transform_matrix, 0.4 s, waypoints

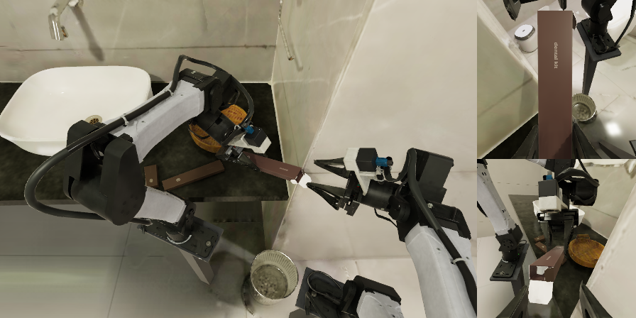R 169 -48 244, 4 99 -13, 99 -3 10, 50. L 182 83 194, -2 -81 -59, -96 17 -20, 32. Camera -146 -15 705, 51 24 -83, 41 -91 0
right matrix: -0.092 0.995 0.044 0.169 0.134 -0.031 0.991 -0.048 0.987 0.097 -0.130 0.244; gripper: 0.050
left matrix: -0.265 -0.964 -0.019 0.182 -0.565 0.171 -0.807 0.083 0.781 -0.204 -0.590 0.194; gripper: 0.032

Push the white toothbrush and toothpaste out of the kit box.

right matrix: -0.110 0.994 0.021 0.168 0.108 -0.009 0.994 -0.047 0.988 0.111 -0.106 0.254
left matrix: -0.271 -0.962 -0.019 0.182 -0.562 0.174 -0.809 0.082 0.782 -0.209 -0.588 0.195; gripper: 0.016
